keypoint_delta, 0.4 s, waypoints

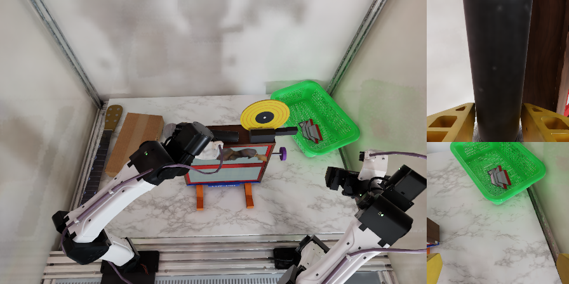R 380 644 286, 13 65 75, 98 1 -18, 92. L -85 617 404, 1 58 81, -12 81 -58, 33. Camera 986, -1 85 52, 100 1 0

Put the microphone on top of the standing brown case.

R499500501496500500505499498 L513501506504477520496495500
